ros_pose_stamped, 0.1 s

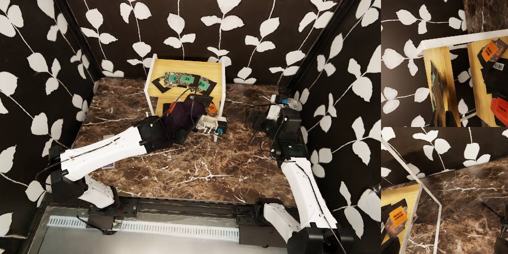R 348 -259 258, 88 23 -42, 6 -93 -37, 94. L 297 -30 359, 86 -35 -37, -34 15 -93, 3. Camera -117 -13 890, 52 2 -85, 6 -100 1
right_pose: {position: {x: 0.3481, y: -0.2594, z: 0.2582}, orientation: {x: -0.841, y: 0.069, z: -0.508, w: 0.176}}
right_gripper: {position: 0.0942}
left_pose: {position: {x: 0.2967, y: -0.0296, z: 0.3595}, orientation: {x: -0.460, y: 0.688, z: -0.464, w: 0.315}}
left_gripper: {position: 0.0025}

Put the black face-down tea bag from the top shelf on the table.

right_pose: {position: {x: 0.3481, y: -0.2594, z: 0.2583}, orientation: {x: -0.841, y: 0.068, z: -0.508, w: 0.176}}
left_pose: {position: {x: 0.2492, y: -0.0178, z: 0.3617}, orientation: {x: -0.469, y: 0.678, z: -0.463, w: 0.326}}
left_gripper: {position: 0.0000}
